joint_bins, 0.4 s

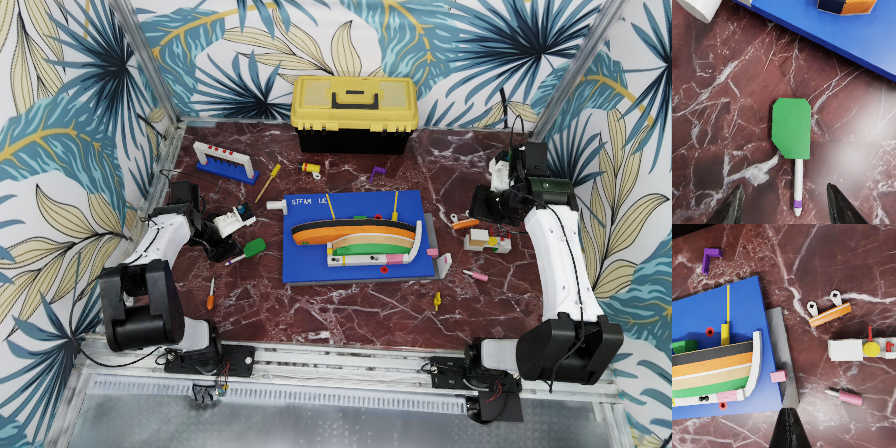R joints -2 75 77 -64 -10 9, 309 -281 222, 43 17 -88, -9 -97 -23, 0. L joints 11 78 46 -43 25 64, 271 285 72, 29 -37 -89, -83 -56 -4, 53. Camera -179 10 979, 50 2 -87, 5 -100 1

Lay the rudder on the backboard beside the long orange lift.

127 128 129 126 126 127 0 128 128 128 128 128 127 148
